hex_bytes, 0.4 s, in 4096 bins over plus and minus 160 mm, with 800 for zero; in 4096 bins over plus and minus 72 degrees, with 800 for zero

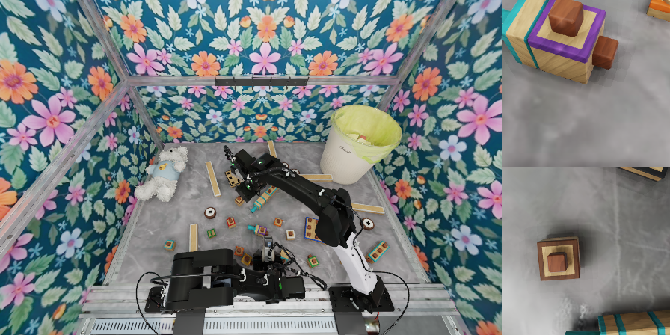R -12 682 404, -19 96 19, 71 0 70, 58. L 57 781 196, -1 63 78, 100 1 0, 51. Camera 799, 0 78 62, 100 0 0

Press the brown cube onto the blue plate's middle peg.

83E7DB9438017F67F25D48008008008008008006D8
